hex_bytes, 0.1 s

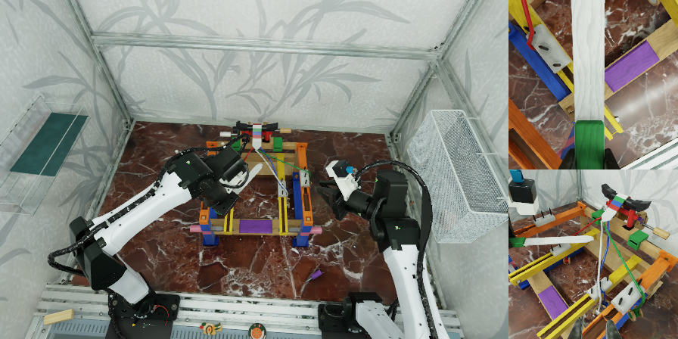R 178 670 410, -68 37 63, 68 0 73, 16. L -82 748 405, 15 96 25, 79 4 -61, 20. Camera 967, 0 82 57, 100 0 0

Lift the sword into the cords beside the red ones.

800800800800800800D4B8357F98177CC8028BFFFF
